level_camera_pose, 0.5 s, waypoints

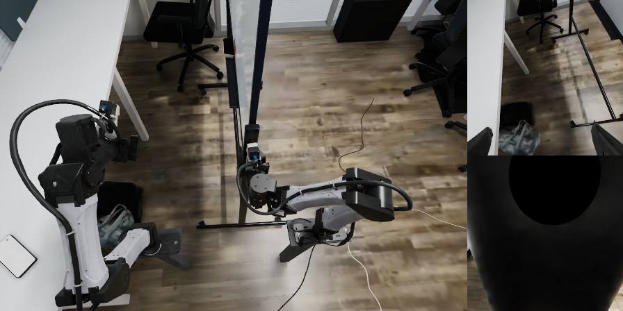R 47 730 433, -13 1 99, 99 -3 13, 44. L -317 579 381, -6 61 79, 98 17 -7, 91. Camera 896, 0 87 49, 100 0 0
R512683358487501599599497513044 L421645345494561579598517493091

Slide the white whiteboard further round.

R547683364480501598598499520035 L416641342500558582600499501092
